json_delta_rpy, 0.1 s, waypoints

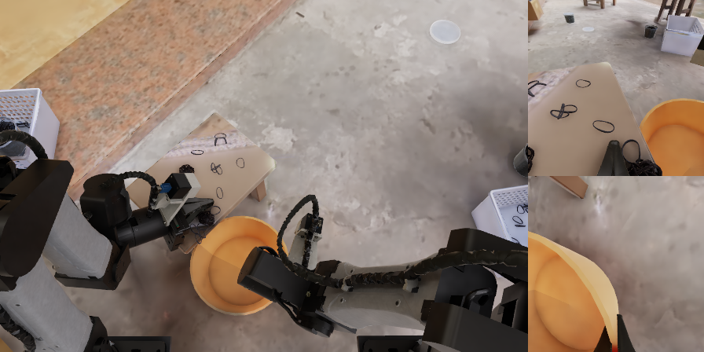R 152 -35 111, 39 16 -91, -25 -93 -27, 3. L 264 103 170, 46 -81 -36, -87 -50 1, 0. Camera 0 -1 862, 42 0 -91, 0 -100 0

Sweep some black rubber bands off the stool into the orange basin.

{"right": {"position": {"x": -0.8, "y": -0.3, "z": 0.0}, "rotation": {"roll": 0.1, "pitch": 0.0, "yaw": -0.1}, "grip": 0.00}, "left": {"position": {"x": -17.3, "y": -8.2, "z": -7.7}, "rotation": {"roll": -0.1, "pitch": 3.4, "yaw": 2.1}}}
